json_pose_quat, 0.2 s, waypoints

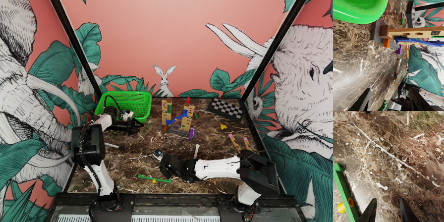R 177 70 70, 45 50 -74, 78 -63 6, 34. L 372 209 129, 19 -86 -47, 3 -47 88, 55. Camera -122 54 879, 64 0 -77, 1 -100 1
{"right": {"position": [0.177, 0.070, 0.070], "rotation": [0.132, -0.838, -0.411, -0.335], "gripper": 0.034}, "left": {"position": [0.372, 0.209, 0.129], "rotation": [0.511, 0.854, 0.065, 0.075], "gripper": 0.055}}

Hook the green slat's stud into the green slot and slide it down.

{"right": {"position": [0.143, 0.097, 0.080], "rotation": [0.200, -0.770, -0.514, -0.320]}, "left": {"rotation": [0.511, 0.854, 0.064, 0.076], "gripper": 0.056}}
